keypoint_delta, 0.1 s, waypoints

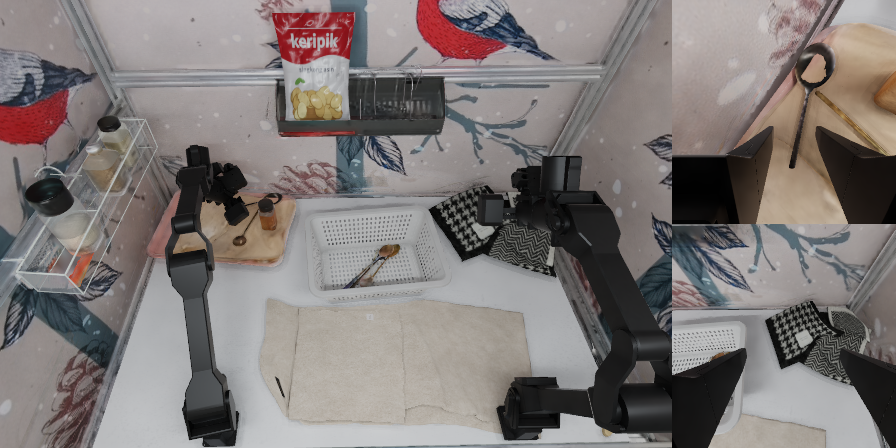R 371 604 561, 0 65 76, 100 0 0, 86. L -293 829 807, 30 78 54, 52 34 -78, 38. Camera 899, 0 76 65, 100 0 0

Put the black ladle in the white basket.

R500500500501499500501499500 L501500500500501496496498503
